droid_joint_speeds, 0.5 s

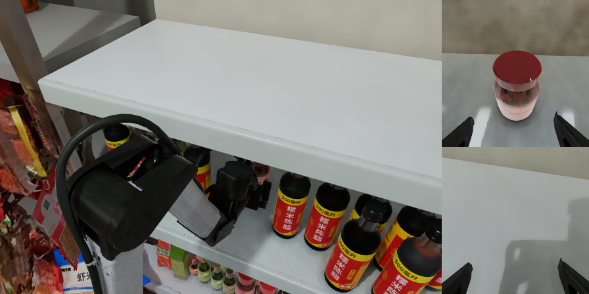R joints -19 67 103 -70 -15 -11, 274 -275 419, 85 -1 -52, 0 -100 2, 92. L joints -28 102 35 45 -15 -6, 412 56 84, 91 -20 -35, -22 -98 0, 85. Camera -132 39 638, 76 12 -64, 16 -99 0

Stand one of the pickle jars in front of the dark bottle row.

[0.00, 0.00, 0.00, 0.00, 0.00, 0.00, 0.00, 0.04, 0.12, 0.14, 0.00, 0.05, 0.02, 0.07]
